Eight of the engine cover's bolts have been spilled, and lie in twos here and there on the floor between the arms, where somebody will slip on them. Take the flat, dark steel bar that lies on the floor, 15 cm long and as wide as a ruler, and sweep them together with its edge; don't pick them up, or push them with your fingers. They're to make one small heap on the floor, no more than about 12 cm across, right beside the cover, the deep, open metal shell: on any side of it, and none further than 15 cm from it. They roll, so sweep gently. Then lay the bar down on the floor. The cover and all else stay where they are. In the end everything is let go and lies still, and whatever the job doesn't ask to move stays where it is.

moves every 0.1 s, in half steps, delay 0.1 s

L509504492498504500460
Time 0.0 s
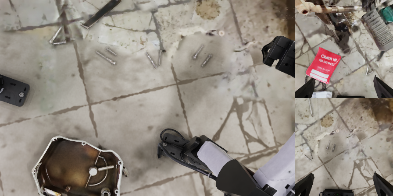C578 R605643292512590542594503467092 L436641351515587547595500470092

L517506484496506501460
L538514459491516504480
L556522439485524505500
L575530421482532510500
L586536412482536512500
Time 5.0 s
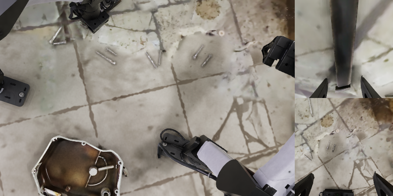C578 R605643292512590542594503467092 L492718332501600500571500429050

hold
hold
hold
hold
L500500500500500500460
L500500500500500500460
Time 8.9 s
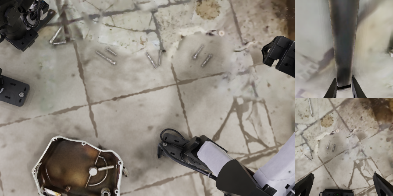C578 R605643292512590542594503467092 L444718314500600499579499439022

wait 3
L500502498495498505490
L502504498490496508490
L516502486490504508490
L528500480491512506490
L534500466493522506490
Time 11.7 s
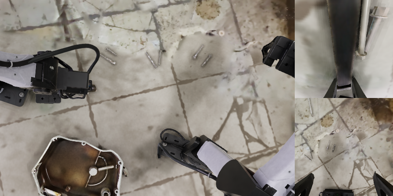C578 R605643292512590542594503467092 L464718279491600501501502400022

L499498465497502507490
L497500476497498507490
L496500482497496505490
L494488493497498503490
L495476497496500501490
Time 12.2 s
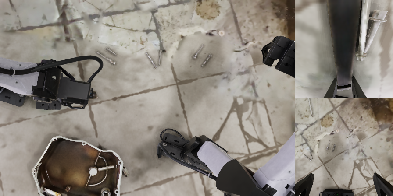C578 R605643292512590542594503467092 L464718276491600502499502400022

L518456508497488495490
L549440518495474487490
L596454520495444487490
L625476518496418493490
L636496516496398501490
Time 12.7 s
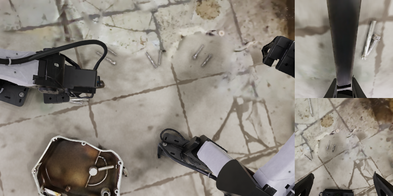C578 R605643292512590542594503467092 L473710280495600501516502401022

L642504513494386501490
L648502513494380499490
L650502513493376497490
L633504510492384500490
L616508508492390502490
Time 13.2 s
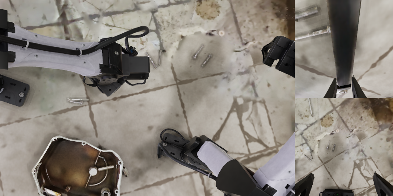C578 R605643292512590542594503467092 L505710285499600498574500433022

L572532501493420506490
L538552496493446506490
L509552492493470508490
L502542491493482506490
L496528493493488506490
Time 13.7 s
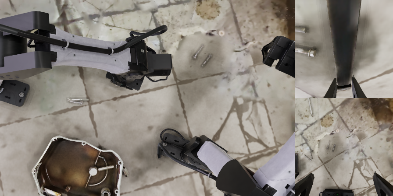C578 R605643292512590542594503467092 L518715286500600496594499466022

L492524491493492506490
L488522492493494508490
L488522490496494509490
L486522491496494509490
L486522493496494509490
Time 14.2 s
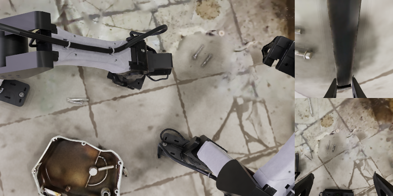C578 R605643292512590542594503467092 L519716286501600495595498468022

L488518492495496507490
L491512494497498505490
L493506495
L498502498
hold
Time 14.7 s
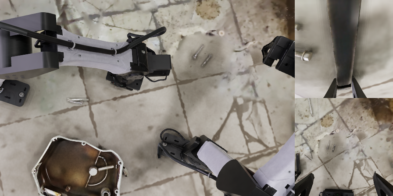C578 R605643292512590542594503467092 L517718285498600493595500470022

hold
hold
R490508500498500500460 L500498500500500500540
R477516499496500501460 L500496500500500500540
R448540497492500502479 L500486500500500500540
R423552494492502502500 L502474500500500500532
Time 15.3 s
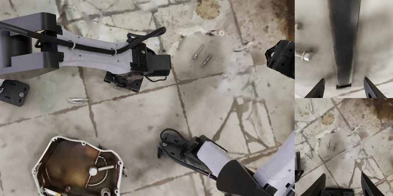C578 R602646293510592539595503469053 L517718285497600493595500470063

R402566490490504502500 L491442506500502498524
R393574488488508503500 L488412511501504494509
R389582489487512505500 L459398529503512487500
R389584489487516505500 L438392544504518479500
R390584491486518503500 L401406556507524484500
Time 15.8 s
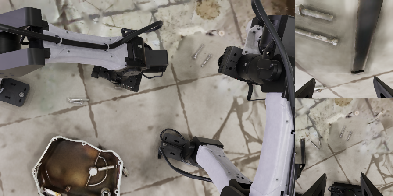C578 R578663291504596529597503477051 L509709287493599493595504470091

R390584491486518503500 L382426558508530490500
R390586493486520503500 L376440559509532492500
R389594495484520503500 L374442562511536494500
R386594494482518504500 L375440564511536494500
R386594492482516504500 L376442563513538493500
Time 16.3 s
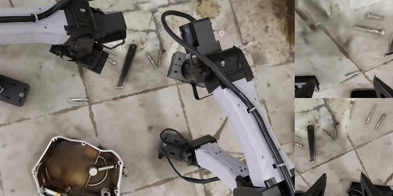C578 R552681290502599517597502477051 L484695298497600493592500460091

R383594490482514504500 L376446561513540493500
R379594487480514504500 L374448560513542493500
R386586485480512504500 L385452555511542496500
R395576488483512506500 L396458549512542497500
R416546500490510508500 L426470536510538498500
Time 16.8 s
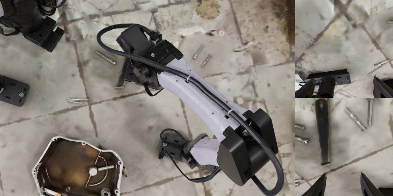C578 R529702287503600503597498475051 L458685309500600496587498450091

R434524506496510509500 L451476527510534498500
R457504509500508508500 L475482516510528500500
R470496511501506506500 L488486511510520500500
R478494511503504505500 L493486508510514498500
R480494510503502505500 L493486508508510498500
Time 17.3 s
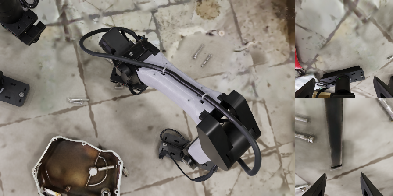C578 R521708286502600498596498471051 L450683313500600497580498439091

R481494508 L493486508508506498500
R481494508 L495488507508506498500
R485496507 L497488507508504498500
R491498504 L499490506506502499500
R497500503 L499492506
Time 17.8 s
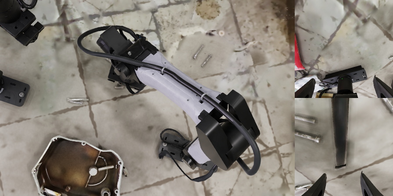C578 R519707287500600499596500471051 L449682313501600499577499437091

R498500502 L501496504
hold
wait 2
R498506500
R498512498
R497528495
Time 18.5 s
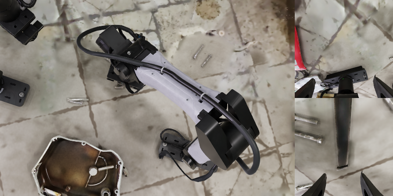C578 R518707288499600500596501471051 L449681314501600501577500437091

R500542490
R506552482495500495500
R515556474492500493500
R517546476492500493500
R518534478494500493500
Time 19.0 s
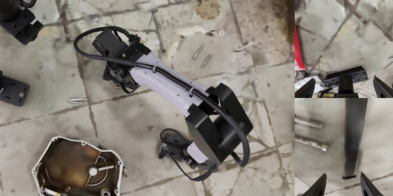C578 R515714289497600502596504471051 L449681314501600501577500437091

R519524482494500493500
R519518482495500495500
R519516482495500495500
R519516482495500495500
R519514484495500495500
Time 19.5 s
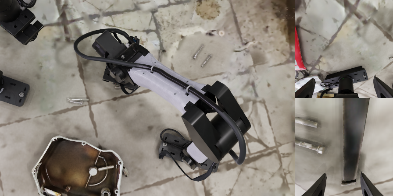C578 R515716289497600502596503471051 L449681314501600501577500437091

R519514484495500495500
R514510487497500495500
R509504492
R505502497
R503502497
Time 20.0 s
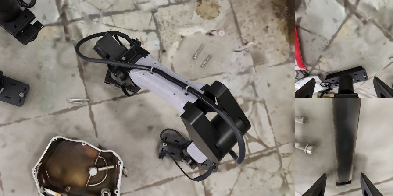C578 R517717287499600500596501471051 L449681314501600501577500437091

hold
hold
R502500500500500500460
R502500500500500500460
R498488500500500500470
R498474500500500502479
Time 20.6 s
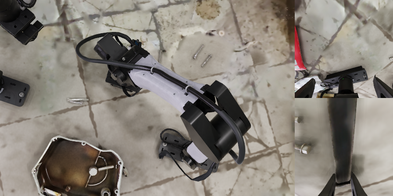C578 R518717286500600499596500471022 L449681314501600501577500437091

R508452510500484502479
R516430519503468503479
R526438546508436509490
R537452568511412514490
R551470567508396510490
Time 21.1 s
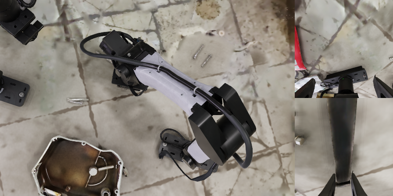C578 R523713286503600496599496486022 L449681314501600501577500437091

R554480560508388509490
R534498544506412507490
R515516530506438507490
R503520516503464505490
R505522503500478502490
